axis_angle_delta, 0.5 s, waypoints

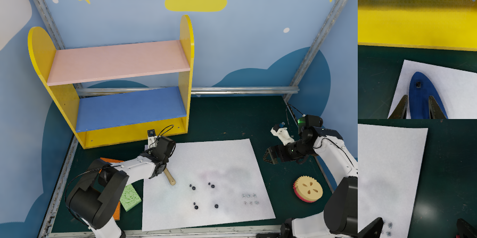R 293 -323 118, 27 25 -93, 26 -95 -18, 92. L 366 180 52, 69 18 -70, 22 -97 -2, 29. Camera -123 97 875, 64 -3 -77, -3 -100 2

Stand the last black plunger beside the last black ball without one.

right position: 0.0 0.0 0.0; rotation: 0.45 -0.36 0.82 0.1; gripper: 9.2
left position: 1.1 0.2 1.3; rotation: 0.08 -0.98 0.19 3.3
